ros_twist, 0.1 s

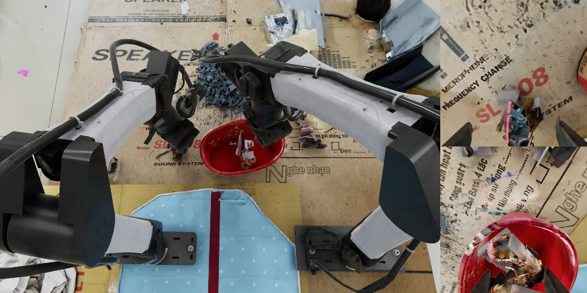R 251 -33 110, 2 -7 -100, -89 -45 1, 45. L 265 177 70, 10 -5 -99, -62 -79 -2, 74. Camera -10 34 716, 35 5 -94, 2 -100 -5

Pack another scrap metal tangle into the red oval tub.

right_twist: {linear: {x: -0.009, y: 0.041, z: -0.033}, angular: {x: 0.03, y: -0.05, z: 0.00}}
right_gripper: {position: 0.000}
left_twist: {linear: {x: 0.004, y: 0.003, z: -0.052}, angular: {x: -0.01, y: 0.00, z: 0.04}}
left_gripper: {position: 0.075}
